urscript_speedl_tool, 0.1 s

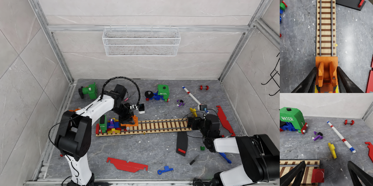R 339 804 492, -4 45 89, 100 -3 7, 94. L -36 780 455, 49 87 3, 7 -1 -100, 46. Camera 888, 1 77 64, 100 -1 0

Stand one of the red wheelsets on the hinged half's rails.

speedl(in_tool([0.000, 0.000, 0.000, 0.00, 0.00, 0.00]), a=5) # right
rq_move(0) # right
speedl(in_tool([-0.004, 0.003, 0.000, 0.00, 0.00, 0.00]), a=5) # left
rq_move(130) # left
